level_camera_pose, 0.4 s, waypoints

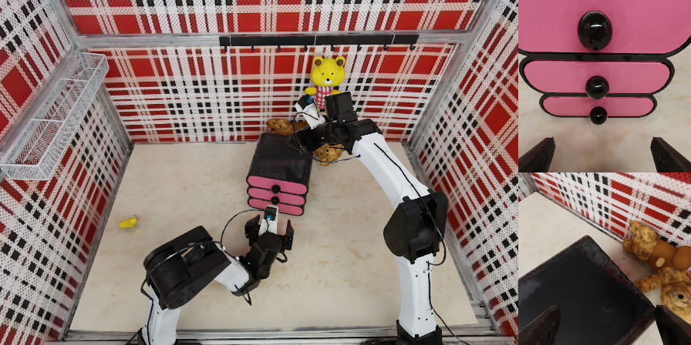R 128 649 679, -49 63 60, 79 2 62, 85. L 41 815 475, 22 28 93, 97 -2 -23, 86. Camera 896, 0 77 63, 100 0 0
R532662420451563560579502562085 L510704369522528593597498477086

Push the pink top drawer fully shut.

R532658421451560563579501561086 L509706368521530593598501478086
